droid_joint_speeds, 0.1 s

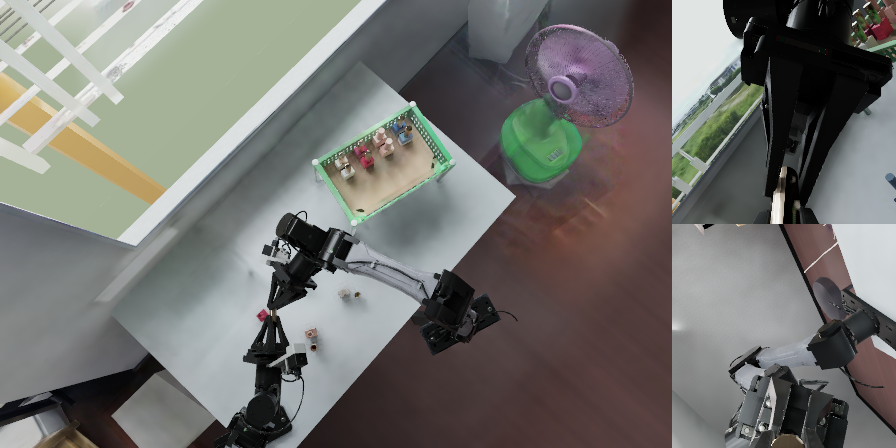R joints 37 111 96 -39 -69 65, 263 87 239, -39 87 -29, -32 -42 -85, 16. L joints -57 41 18 22 -27 41, 230 107 241, 87 -50 -2, -38 -64 -67, 16. Camera 194 -35 1322, 15 -8 -99, -46 -89 0

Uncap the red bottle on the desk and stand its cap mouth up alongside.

[-0.07, -0.06, -0.07, -0.03, 0.03, -0.10, 0.53, -0.09, -0.22, -0.14, -0.09, -0.05, -0.02, 1.00]
